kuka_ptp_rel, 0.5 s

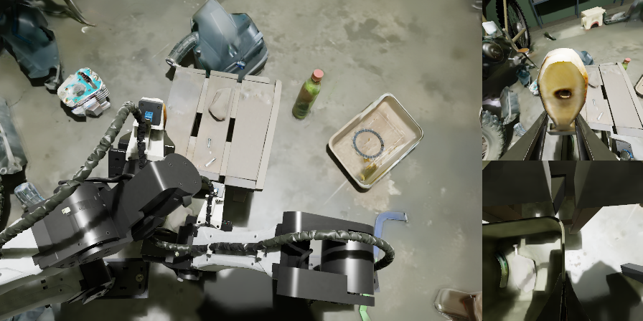R joints 82 109 58 -44 30 97, 126 14 244, 49 -14 -86, -24 -97 2, 3. L joints -62 58 58 -52 -52 -32, 228 116 509, 87 3 -49, -7 -98 -20, 39. Camera 4 1 1020, 33 -7 -94, -2 -100 7

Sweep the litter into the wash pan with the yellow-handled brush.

R: PTP_REL {A1 0.00, A2 -3.24, A3 -4.21, A4 0.79, A5 -0.02, A6 0.29}
R: GRIP(0.0)
L: PTP_REL {A1 9.09, A2 11.34, A3 5.02, A4 13.86, A5 6.50, A6 9.43}
L: GRIP(0.0)
